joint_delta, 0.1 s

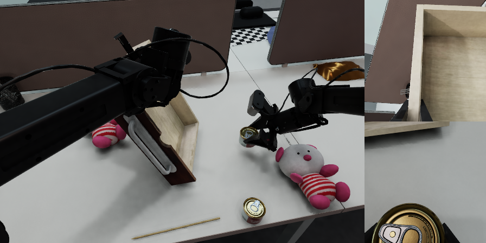R joints -8 108 73 -33 -43 -60, 419 -235 77, 33 65 -68, 89 -46 -2, 53. L joints -44 108 104 -23 -59 44, 470 68 304, 91 28 -30, -16 -44 -88, 9. Camera -38 35 598, 72 -11 -69, -15 -99 0

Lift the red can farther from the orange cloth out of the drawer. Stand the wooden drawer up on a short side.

R518513519507493499459 L462528507630428679491
